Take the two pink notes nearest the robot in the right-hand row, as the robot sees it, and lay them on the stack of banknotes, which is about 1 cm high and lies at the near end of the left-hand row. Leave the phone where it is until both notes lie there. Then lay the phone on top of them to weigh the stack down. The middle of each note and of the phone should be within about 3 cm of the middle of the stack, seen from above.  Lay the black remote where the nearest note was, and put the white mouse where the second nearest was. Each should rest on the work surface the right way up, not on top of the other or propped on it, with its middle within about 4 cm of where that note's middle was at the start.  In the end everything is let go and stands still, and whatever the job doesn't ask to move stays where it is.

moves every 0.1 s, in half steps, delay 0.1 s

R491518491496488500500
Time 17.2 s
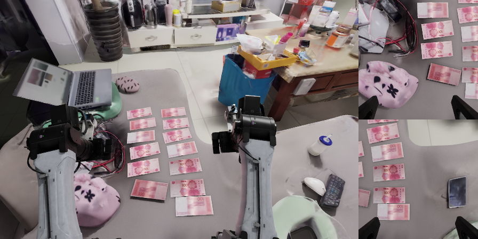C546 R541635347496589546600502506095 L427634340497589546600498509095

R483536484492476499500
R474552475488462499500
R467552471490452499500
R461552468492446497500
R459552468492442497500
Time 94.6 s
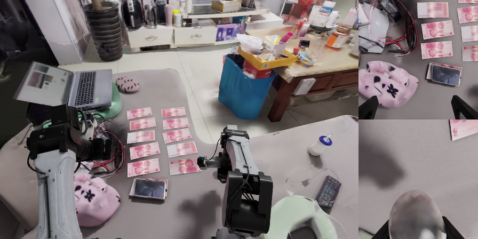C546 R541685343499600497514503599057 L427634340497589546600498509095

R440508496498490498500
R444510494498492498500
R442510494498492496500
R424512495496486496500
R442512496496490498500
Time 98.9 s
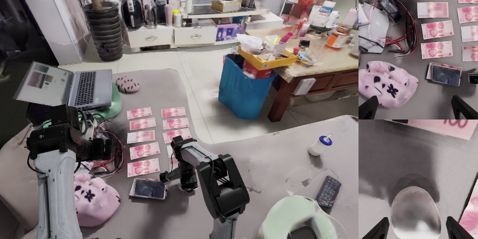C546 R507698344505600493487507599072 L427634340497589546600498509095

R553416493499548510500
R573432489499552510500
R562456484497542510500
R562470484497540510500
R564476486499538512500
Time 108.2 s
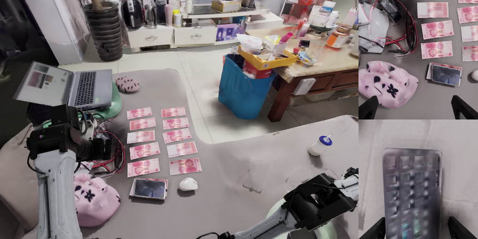C546 R653700329519592533573510432077 L427634340497589546600498509095

R498504500498500498493
R500500498498500498486
R504492498500500498486
R504490498500500498486
R504490498500500498486
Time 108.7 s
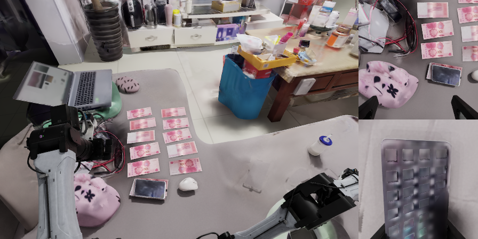C546 R652702329518593533573510432057 L427634340497589546600498509095

R504490498500500498486
R504490498500500498493
R504490498500500498493
R504490498500500498493
R504492498
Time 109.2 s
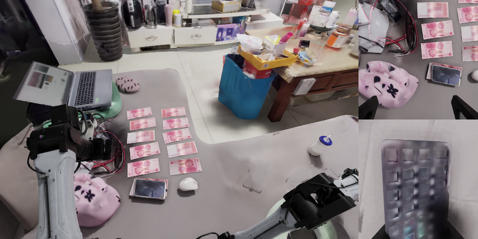C546 R652702329518593532573509432057 L427634340497589546600498509095

R504492500
R502492502
R502494502
R500496502
R500496502
R500496502
R502496500
R502496500
R500496500
R500496502
R500496502
R500496502
R502496500
R505484509500502498490
R507474515500506498490
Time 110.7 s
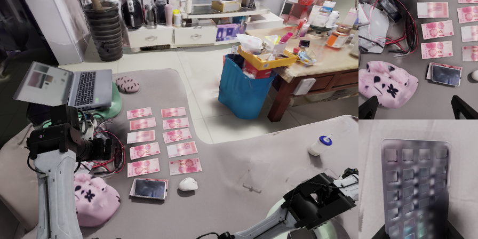C546 R653701329518593532573509432057 L427634340497589546600498509095

R508464519500512498490
R506462525500518500490
R497460526500528502490
R493456525500536502490
R484456524500542502490
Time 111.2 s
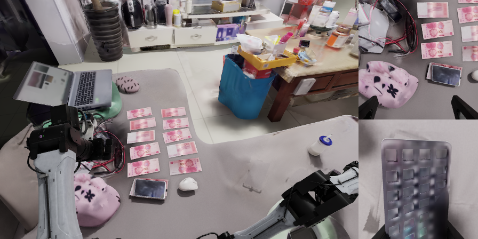C546 R655694335523592531566509425057 L427634340497589546600498509095

R478446524498544500490
R459444524498540498490
R440450522496536498490
R422468516494532499490
R418482514492530499490
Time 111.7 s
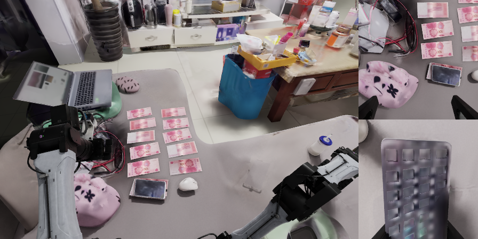C546 R645686342528593525551508414057 L427634340497589546600498509095

R447494505494524497490
R452496501494524497490
R446494501494524495490
R458496494494522495490
R448490499494522495490
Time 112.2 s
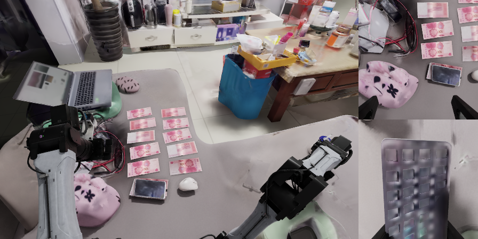C546 R630685344528594519542506409057 L427634340497589546600498509095

R440490500494522495490
R450498493494520495490
R442498492494518495490
R439498488494518495490
R443502484494516497490
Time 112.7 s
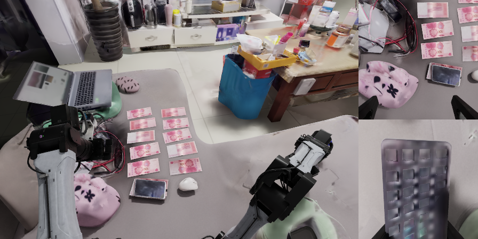C546 R618683346529595515535504406057 L427634340497589546600498509095

R437500486496514496490
R432502481496512496490
R420506476494510495490
R445502483494510495490
R448502481497510494490
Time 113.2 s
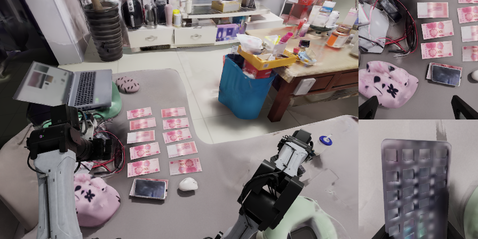C546 R602682345529595514533504406057 L427634340497589546600498509095

R442508472494510495490
R423516462492510497490
R444510472494508495490
R445510470494510495490
R441514464492512495490
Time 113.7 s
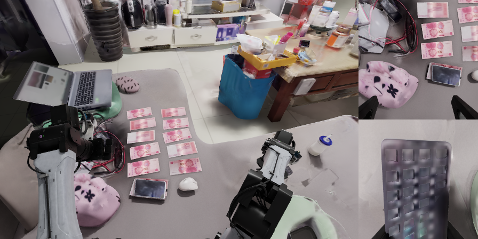C546 R590682343529594515532505405057 L427634340497589546600498509095

R428518457490512497490
R445512466492508497490
R445512464492510497490
R442516460490512495490
R424520452488510497490
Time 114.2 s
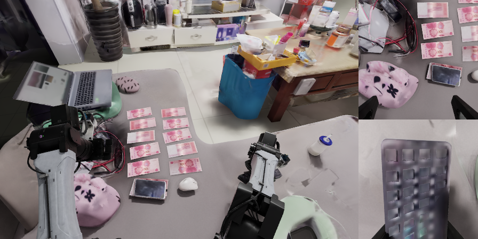C546 R576682339529595514531505405057 L427634340497589546600498509095

R444518460488510497490
R448516459490512495490
R444518456488514495490
R429520449488512495490
R450516457488512495490
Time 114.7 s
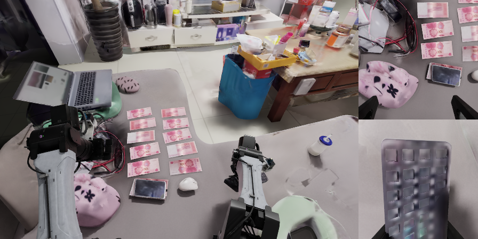C546 R560683336528595514532504405057 L427634340497589546600498509095

R454516453489514493490
R450518453489514493490
R433520447487512493490
R454516453489512493490
R459516452489516491490
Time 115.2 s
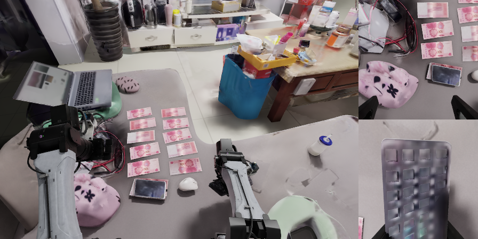C546 R545684333526596514533505406057 L427634340497589546600498509095

R457518451489516489490
R439518448489514489490
R462516454489514489490
R469516453489516487490
R465516452489516487490
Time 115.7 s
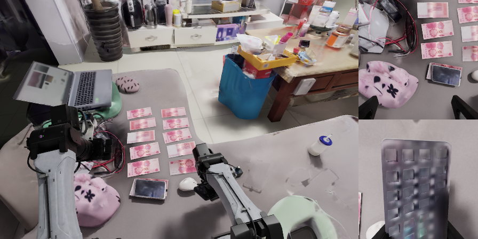C546 R532685329525596513529505404057 L427634340497589546600498509095

R445518448487512487490
R468518457487514487490
R470524461489516487490
R463526464491516487490
R446532460491512487490
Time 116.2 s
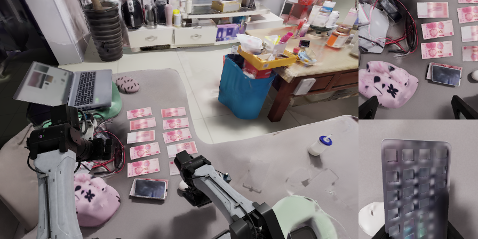C546 R518688324526596511528503404057 L427634340497589546600498509095

R463546468491512487490
R484552478495514489490
R501556486497514490490
R510556483495510487490
R512550481493506487490
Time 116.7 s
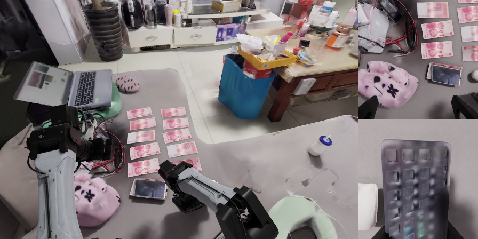C546 R510696321526596508524502403057 L427634340497589546600498509095

R516542483493504487490
R520538484493502487490
R522536484493502487490
R524534482493502485490
R526534480491502485490
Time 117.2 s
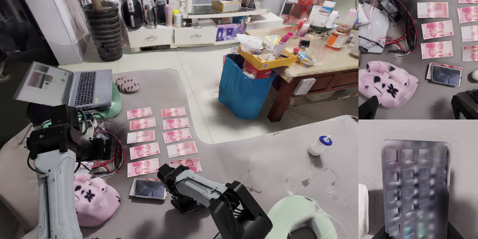C546 R509700321525596509523503403057 L427634340497589546600498509095

R526534480491500485490
R528528479491500485490
R528522479491500485490
R528516479491500485490
R528516479491500485490
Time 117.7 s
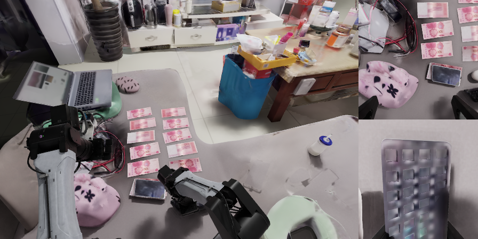C546 R508703322525596509523503403057 L427634340497589546600498509095

R530516477490500483490
R530514477490500483490
R528512479491500485490
R521504486495500487490
R517500492499500492490
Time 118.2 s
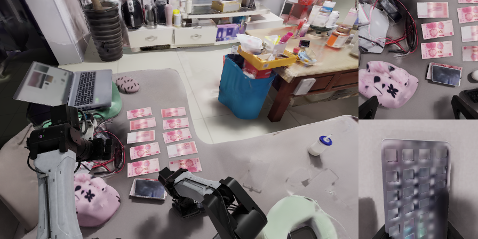C546 R511705319528596505523499403057 L427634340497589546600498509095

R510498497499500494490
R506498499
R504498498
R504498498
R504498500
R504498500
R504498500
hold
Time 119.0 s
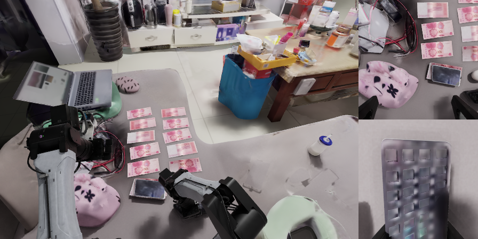C546 R512705319531595505523498403057 L427634340497589546600498509095

hold
hold
hold
hold
R498500500500500500520
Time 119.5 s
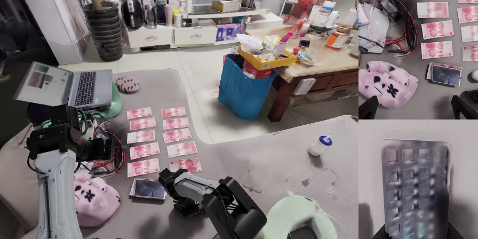C546 R512705319531595505523498403057 L427634340497589546600498509095

R498500500500500500520
R496500502502500502514
R491500505
R491500505503500506500
R491500505503500506500
R489478505504498504500
R485456505504496504500
R490422503501488506500
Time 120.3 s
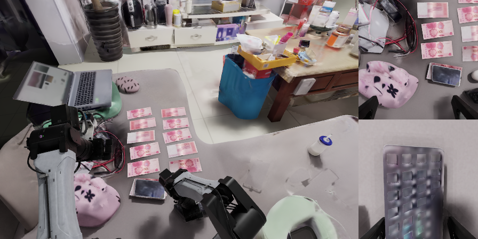C546 R512703319532594505523497403075 L427634340497589546600498509095

R496400500499480506500
R511396491495470508509
R521398486491460505509
R528404485487454505511
R528406485485450507507
